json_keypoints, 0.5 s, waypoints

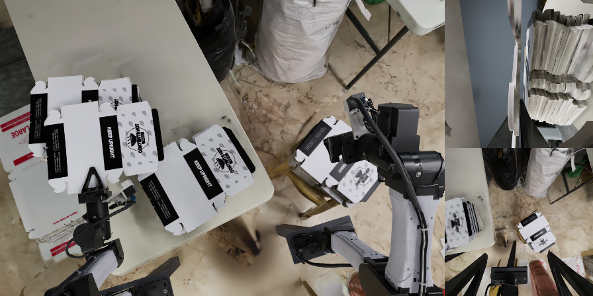R 266 -357 306, 48 -1 -88, -1 -100 1, 92. L 392 309 167, 99 -11 5, 5 4 -100, 4. Camera 165 -19 1028, 22 -5 -97, -28 -96 -1
{"right": {"points": [208.6, -354.8, 411.7, 266.2, -300.7, 305.5, 265.6, -412.5, 307.0]}, "left": {"points": [273.2, 321.8, 160.9, 392.9, 309.0, 154.8, 391.6, 308.0, 178.8]}}

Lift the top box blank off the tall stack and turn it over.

{"right": {"points": [208.6, -354.8, 411.8, 266.3, -300.7, 305.7, 265.7, -412.4, 307.2]}, "left": {"points": [306.8, 355.9, 154.6, 425.6, 336.9, 149.2, 424.7, 336.3, 169.2]}}
